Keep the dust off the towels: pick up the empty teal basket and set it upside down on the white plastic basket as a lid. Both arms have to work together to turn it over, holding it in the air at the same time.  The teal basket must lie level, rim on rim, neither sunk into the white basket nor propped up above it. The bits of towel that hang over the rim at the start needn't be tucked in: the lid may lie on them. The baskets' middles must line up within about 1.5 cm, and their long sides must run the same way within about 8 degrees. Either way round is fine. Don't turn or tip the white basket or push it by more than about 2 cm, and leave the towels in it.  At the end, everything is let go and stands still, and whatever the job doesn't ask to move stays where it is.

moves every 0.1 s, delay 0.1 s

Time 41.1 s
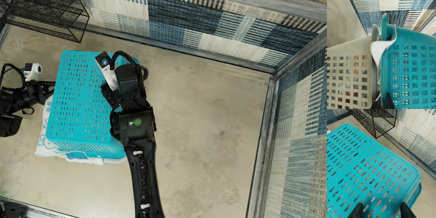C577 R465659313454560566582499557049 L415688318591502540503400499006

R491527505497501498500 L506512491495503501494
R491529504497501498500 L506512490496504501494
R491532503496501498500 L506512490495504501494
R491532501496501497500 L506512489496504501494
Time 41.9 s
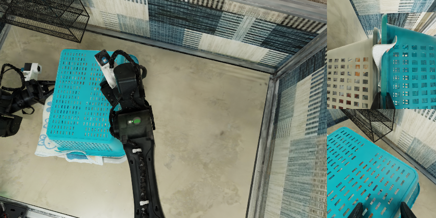C577 R464659315455557568583498556049 L414688318591502542503400499006

R492532498494500497500 L507512488496505501494
R492532498494500497500 L507512488496505501494
R492532498494500497500 L507512488496505501494
R492532498494500497500 L507511488496505501494
R492532498494500497500 L507511488496505501494
R492531497493500497500 L507511488496505501494
R494528495492500498500 L507511488496505501494
R498525494492500498500 L507511488495505501494
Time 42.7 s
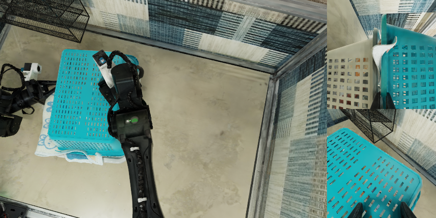C577 R462661316455556569583497556049 L414688319591502542503400499006

R501525493492501498500 L507511488496505501494
R501525493492501498500 L507511488496505501494
R501514493492501497500 L507509488496505501494
R502506493491501497500 L507507489496505501494
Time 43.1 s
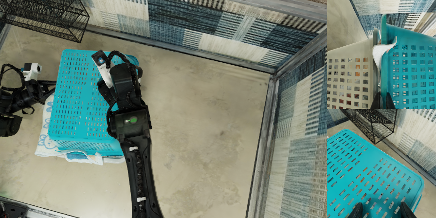C577 R462661316455556569583497556049 L414688319591502542503400499006

R502499493491501497500 L507506489496505501494
R502496492493500498500 L507505489496505501494
R502487492495500498500 L508499488496505501494
R502478494497500498500 L509492489497505501494
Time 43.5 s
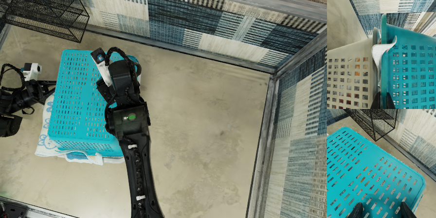C577 R462661315456561566583500556049 L415688318591502541503400499006

R502478496 L509490490497504501494
R502479497 L507488492497503501494
R503482497 L503488495
R503481499503501500500 L500489498
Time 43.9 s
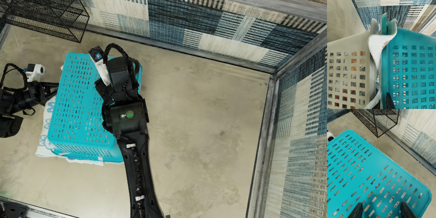C577 R461660314456565562582502557049 L417688316593503537503400500006

R503479502505501500500 L499489499
R503478503505501500500 L499489499
R503478503506501500500 L499489499
R503478503506501500500 L499489500
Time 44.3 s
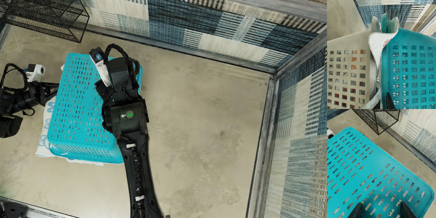C577 R461660313456566561582502557049 L417688315593504537503400501006

R503478503506501500500 L499489500
R503478503506501501500 L499489500
R503478503506501501500 L499489500
R503478503506501500500 L499489500
R503478503506501500500 L499489500
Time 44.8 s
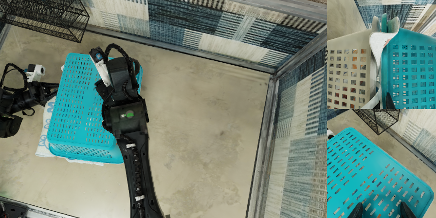C577 R461660313456566561582502557049 L417688315593504537504400502006

R503478503506501500500 L499489501
R503478503506501501500 L499491502
R503478503506501501500 L499491502503498499494
R502479503506501501500 L499492502503498499494
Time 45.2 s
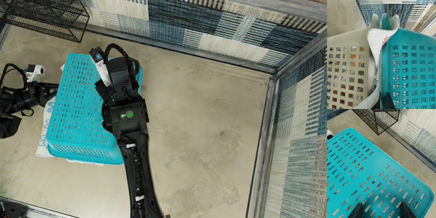C577 R461660313456566561582502557049 L417687315593505537504400504006

R502479503506501501500 L499492503503498499494
R502479503506501501500 L498491504503498499494
R502479503506501500500 L498491504503498499494
R502479503506501500500 L498491504503498499494
R502479503505501501500 L498491504503498499494
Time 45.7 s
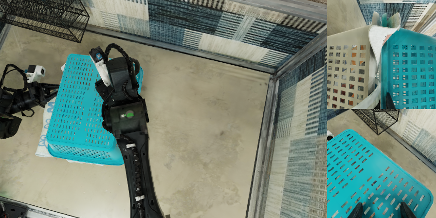C577 R462660314457566562583502556049 L418687314593506536504400504006

R502481502505500501500 L498491504503498499494
R501483501504500501500 L498491504503498499494
R502486501504500501500 L498493504503498499494
R502486501504500501500 L498495504
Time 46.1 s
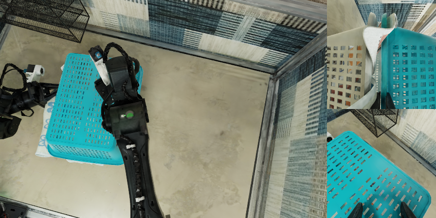C577 R462658314457565563583501556049 L417686314593505537504400503006

R502486501504500501500 L498496503
R502486501504500501500 L499496503
R502486501504500501500 L499496503
R501488501504500501500 L499500503
R502490501504500501500 L499503503
R501497500503500501500 L499506503
R502504499 L499509503
